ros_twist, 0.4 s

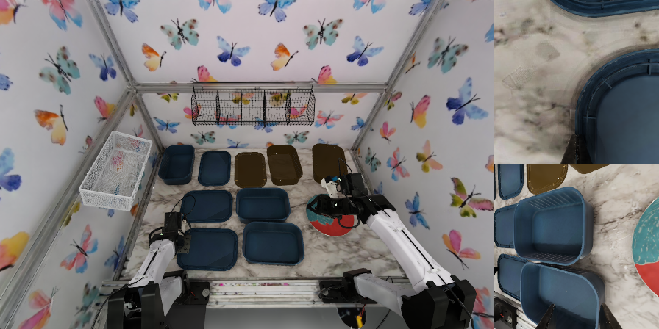R 254 -187 189, 37 49 -79, 1 -85 -52, 37. L 180 349 19, 29 16 -94, -4 -98 -18, 2. Camera -122 67 906, 64 0 -77, -1 -100 0

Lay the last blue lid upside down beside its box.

right_twist: {linear: {x: 0.001, y: 0.000, z: 0.001}, angular: {x: 0.00, y: 0.01, z: 0.01}}
right_gripper: {position: 0.038}
left_twist: {linear: {x: 0.001, y: -0.002, z: 0.000}, angular: {x: 0.00, y: -0.01, z: 0.00}}
left_gripper: {position: 0.000}
